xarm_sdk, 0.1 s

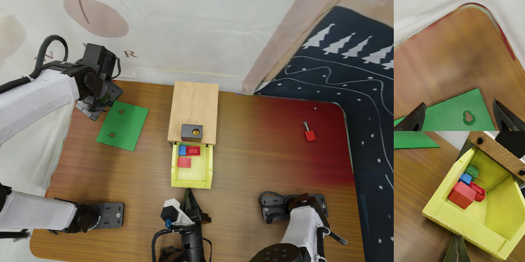R 56 12 32, 94 5 -35, 22 -86 46, 0. L 352 288 53, 25 33 -91, 78 -62 -2, 81. Camera 85 -3 609, 27 -3 -96, -4 -100 2
right.set_servo_cartesian([55.6, 12.0, 31.9, 127.0, -54.9, 61.4])
right.set_gripper_position(0)
left.set_servo_cartesian([351.9, 287.5, 53.3, -179.0, -24.5, 51.1])
left.set_gripper_position(745)

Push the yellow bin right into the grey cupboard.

right.set_servo_cartesian([91.0, 3.6, 43.6, 124.9, -53.5, 63.5])
left.set_servo_cartesian([351.9, 287.6, 53.3, -179.0, -24.5, 51.1])
left.set_gripper_position(742)
